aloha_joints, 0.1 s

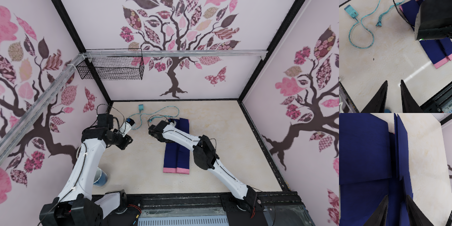R joints 53 152 139 -91 40 60, 362 -4 45, 40 -53 -74, -16 -84 52, 37. L joints 7 71 63 -59 20 38, 281 279 173, 40 -29 -87, -58 -82 1, 29. Camera -55 59 799, 64 -1 -77, -2 -100 -1
[0.127, 1.248, 1.092, -1.026, 0.347, 0.660, 0.30, 0.917, 2.659, 2.434, -1.587, 0.695, 1.050, 0.39]

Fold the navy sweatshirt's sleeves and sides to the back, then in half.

[0.127, 1.248, 1.092, -1.026, 0.347, 0.660, 0.30, 0.940, 2.547, 2.418, -1.598, 0.702, 0.959, 0.34]
